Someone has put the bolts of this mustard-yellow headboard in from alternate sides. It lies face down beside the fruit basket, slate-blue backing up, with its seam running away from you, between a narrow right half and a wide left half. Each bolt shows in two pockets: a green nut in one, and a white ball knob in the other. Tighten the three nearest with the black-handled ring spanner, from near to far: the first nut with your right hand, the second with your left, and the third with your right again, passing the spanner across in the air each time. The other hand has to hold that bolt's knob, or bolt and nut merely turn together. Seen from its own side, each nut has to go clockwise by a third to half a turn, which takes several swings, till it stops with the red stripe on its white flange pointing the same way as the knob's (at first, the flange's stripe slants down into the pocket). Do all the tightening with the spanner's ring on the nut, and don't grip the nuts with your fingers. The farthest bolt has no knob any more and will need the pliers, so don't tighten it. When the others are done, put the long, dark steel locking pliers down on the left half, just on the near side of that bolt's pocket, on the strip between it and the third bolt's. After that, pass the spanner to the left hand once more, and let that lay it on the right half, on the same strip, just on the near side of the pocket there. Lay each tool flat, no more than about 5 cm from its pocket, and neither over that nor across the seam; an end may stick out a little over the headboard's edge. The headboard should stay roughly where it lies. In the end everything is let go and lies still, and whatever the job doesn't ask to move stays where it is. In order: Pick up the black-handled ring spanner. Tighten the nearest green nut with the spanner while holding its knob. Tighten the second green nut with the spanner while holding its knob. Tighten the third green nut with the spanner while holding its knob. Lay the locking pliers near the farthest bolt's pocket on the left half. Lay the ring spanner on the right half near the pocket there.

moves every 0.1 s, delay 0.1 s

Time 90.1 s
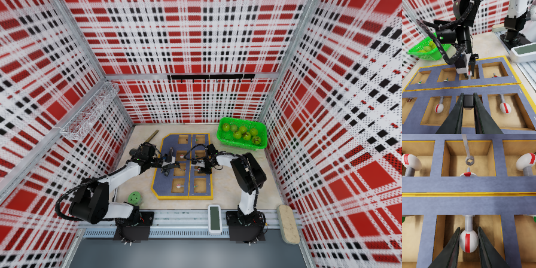C550 R494719352438578500500500600028 L466686345591540509501522402016

L500505500
L500505500
L500504500
L500504500
L500503500
hold
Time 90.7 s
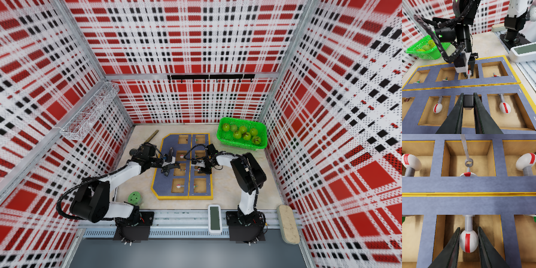C550 R494719352438578500500500600028 L466687345591540508500520402016

hold
hold
L500498501
hold
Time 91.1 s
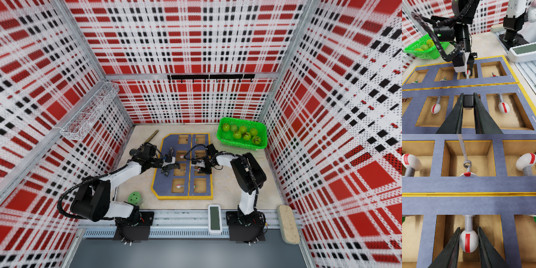C550 R494719352438578500500500600028 L466688344591540508500519402016

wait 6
R500497497501498501515 L495495498488500502490
R501494493500497503515 L491490494476500503490
R507485490499496509514 L502472509477499503490
R511476489499495514500 L515461519480498502490
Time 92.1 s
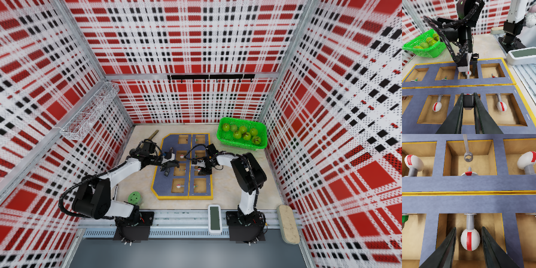C550 R495719351436577498500503600041 L465682348591542504501509400016

R511457497501496520500 L535463535488498500490
R507441506502497523500 L549471545494498499490
R489440513500498522500 L547495539495499500490
R471444518497498518500 L538511533496498502490
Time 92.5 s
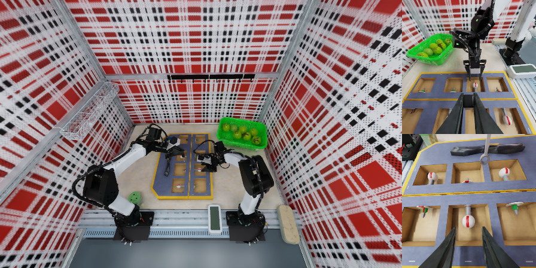C550 R501705354423563500503504600042 L479670361592539500499503400016

R460444520498497516500 L518513517497498502490
R458446520498497515500 L505506505499498502490
R465457518500497513500
R471465517502498510500 L499498500
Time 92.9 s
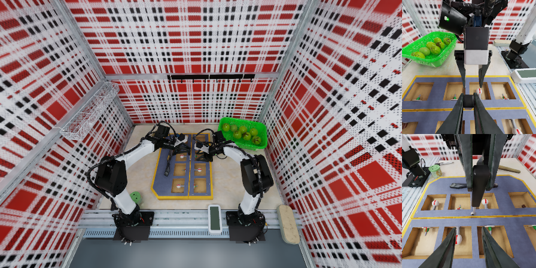C550 R491688362414551500501502600042 L483673364591540498498499400016

R483482509503498505500 L499498500
R491493504504499502500
R495500500503499501500
R495501499503499500500
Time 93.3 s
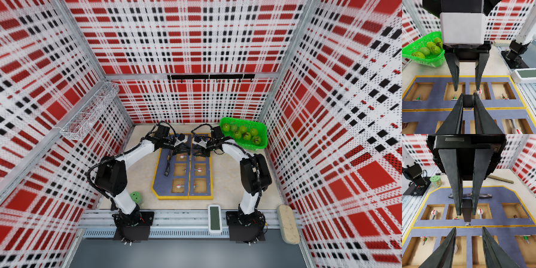C550 R487681366412547501501501600042 L483673364591540498498499400016

R495501499503499500500
R495501500503499500500 L500498500
R495501500503499500500
R495501500503499500500
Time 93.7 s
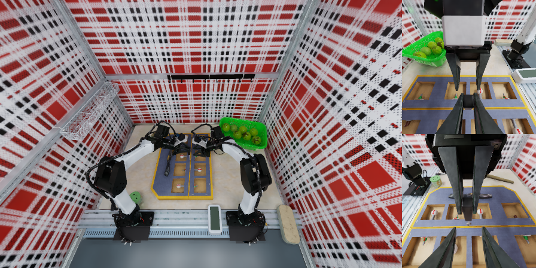C550 R487681366412547501501501600042 L483673364591541499499500400016

R495501500503499500500
R496502500 L500502499
R498502500 L500502499
R500503500
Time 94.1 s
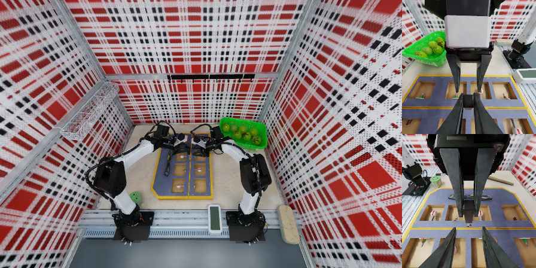C550 R486681366411546500500499600042 L482673364591542500500500400016

R501503500
R501503500
hold
hold
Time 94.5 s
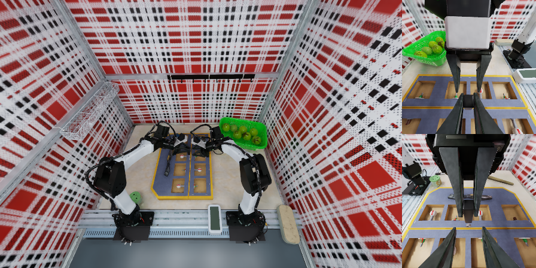C550 R486681366411546501500499600042 L482673364591542500500500400016

hold
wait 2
R492508503
R484517505500501500500
R477521505
